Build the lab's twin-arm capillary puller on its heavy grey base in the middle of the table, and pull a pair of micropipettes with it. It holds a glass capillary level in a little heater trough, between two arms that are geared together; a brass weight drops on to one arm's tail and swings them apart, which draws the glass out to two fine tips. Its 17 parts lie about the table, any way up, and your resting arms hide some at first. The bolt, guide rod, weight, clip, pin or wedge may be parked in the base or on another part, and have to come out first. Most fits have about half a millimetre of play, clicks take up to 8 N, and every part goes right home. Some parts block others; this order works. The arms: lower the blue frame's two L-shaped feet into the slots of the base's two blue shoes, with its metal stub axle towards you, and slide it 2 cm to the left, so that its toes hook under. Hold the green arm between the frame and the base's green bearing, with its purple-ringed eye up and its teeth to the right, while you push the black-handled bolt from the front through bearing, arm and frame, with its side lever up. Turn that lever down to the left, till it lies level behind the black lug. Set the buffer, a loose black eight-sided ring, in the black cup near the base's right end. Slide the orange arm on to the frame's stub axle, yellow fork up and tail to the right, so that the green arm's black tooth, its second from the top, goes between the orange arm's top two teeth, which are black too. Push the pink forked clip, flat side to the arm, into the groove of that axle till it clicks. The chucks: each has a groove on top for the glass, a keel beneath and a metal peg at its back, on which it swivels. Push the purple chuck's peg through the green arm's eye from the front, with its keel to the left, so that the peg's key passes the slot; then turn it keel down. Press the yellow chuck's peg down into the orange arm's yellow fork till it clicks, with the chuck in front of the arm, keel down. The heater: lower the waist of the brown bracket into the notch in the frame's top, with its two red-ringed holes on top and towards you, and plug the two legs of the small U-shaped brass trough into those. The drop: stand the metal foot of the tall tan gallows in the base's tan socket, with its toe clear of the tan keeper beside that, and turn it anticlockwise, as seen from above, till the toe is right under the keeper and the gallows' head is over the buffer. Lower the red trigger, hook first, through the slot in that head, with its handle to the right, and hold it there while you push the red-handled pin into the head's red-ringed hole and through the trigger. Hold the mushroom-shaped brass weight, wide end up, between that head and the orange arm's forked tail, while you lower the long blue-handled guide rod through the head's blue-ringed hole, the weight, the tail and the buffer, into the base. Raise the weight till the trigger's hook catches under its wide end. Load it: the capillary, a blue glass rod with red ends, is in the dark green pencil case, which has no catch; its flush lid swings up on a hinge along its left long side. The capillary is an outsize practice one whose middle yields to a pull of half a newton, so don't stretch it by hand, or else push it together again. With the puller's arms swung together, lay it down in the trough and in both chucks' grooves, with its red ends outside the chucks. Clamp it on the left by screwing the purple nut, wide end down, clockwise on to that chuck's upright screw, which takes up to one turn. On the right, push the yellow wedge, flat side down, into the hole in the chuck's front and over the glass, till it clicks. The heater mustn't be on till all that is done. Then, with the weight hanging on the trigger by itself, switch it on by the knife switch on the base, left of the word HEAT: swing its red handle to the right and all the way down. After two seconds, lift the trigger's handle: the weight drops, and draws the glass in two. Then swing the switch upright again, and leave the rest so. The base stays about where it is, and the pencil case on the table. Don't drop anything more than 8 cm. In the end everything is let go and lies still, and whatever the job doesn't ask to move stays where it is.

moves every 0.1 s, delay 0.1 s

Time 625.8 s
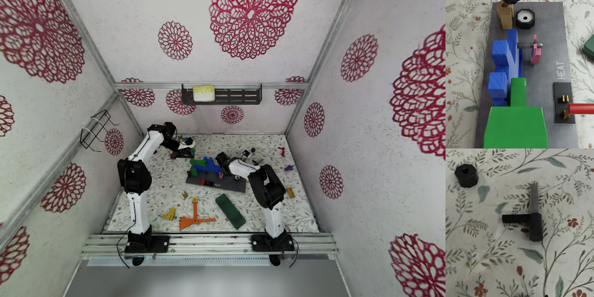C550 R534700384560556557569500427029 L458675379577563491485504401014

R517516499496506493500 L503508499497502503490
R515515498496505493500 L502507499498502503490
R515514498496505493500 L501506498498501503490
R515515499496505493500 L501507498499501503490
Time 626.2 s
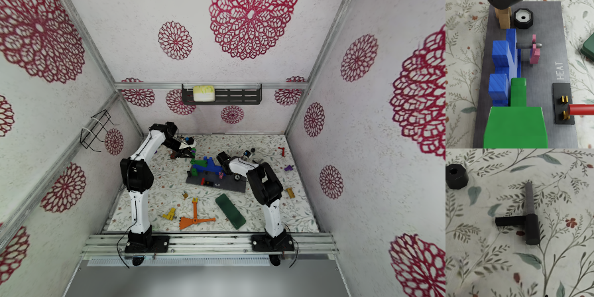C550 R536703385562557554565500424029 L459675380577563489484503401014

R516516499495505493500 L501507498
R515515498495504493500 L501507498498501502490
R513512496496503493500 L501507497498501502490
R511510495496502493500 L501507497498501502490
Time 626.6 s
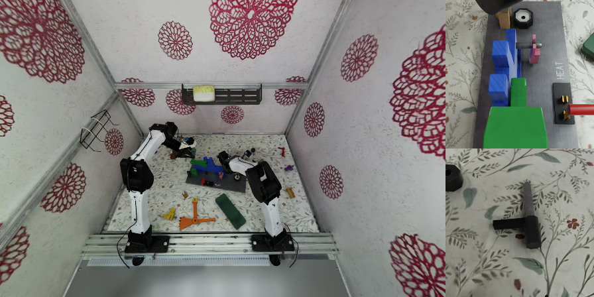C550 R537705387564557552563500422029 L459675380576564489484503401014

R510510495496502493500 L501506497498501502490
R511510495496502493500 L501506497498501502490
R511510495496502493500 L501506497498501502490
R510510495496502493500 L501506497498501502490
R511510495496502493500 L501507497498501502490
R511510495496502493500 L501506497498501502490
R511510495496502493500 L501506498
R511509494496502493500 L500506498
R511509494495502493500 L500505499
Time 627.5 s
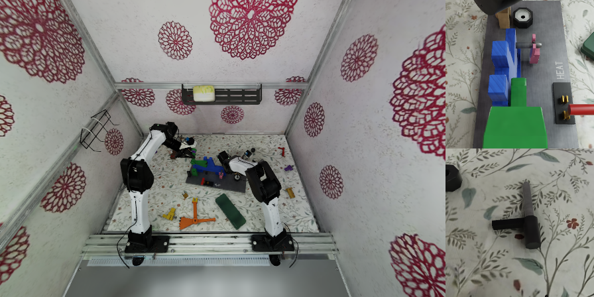C550 R538705387564557552563500422029 L459676380576564489484503401014

R509508495496502493500 L500505498
R508506496497501494500 L500505498
R507505497498501495500 L500504498
R507504497498501495500 L500504498
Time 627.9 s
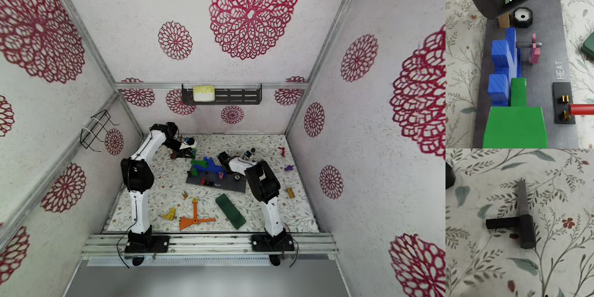C550 R538706386565556550562498422029 L459676380576564489484503401014

R507504496497501495500 L500504498
R507504496497501495500 L500504498
R507504497498501495500 L499504498
R507504497498501495500 L499504498
R507504497498501495500 L499503498
R507504497498501495500 L499502498
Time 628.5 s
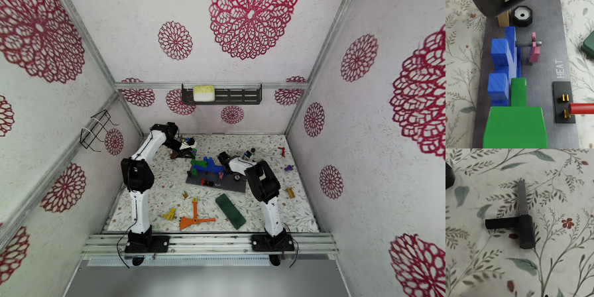C550 R538706386566556550562497422029 L459676380576564489483503401014

R507504497498501495500 L499502498
R507504497498501495500 L499502498
R506505497498501496500 L499502498
R505504497498501497500 L500502498
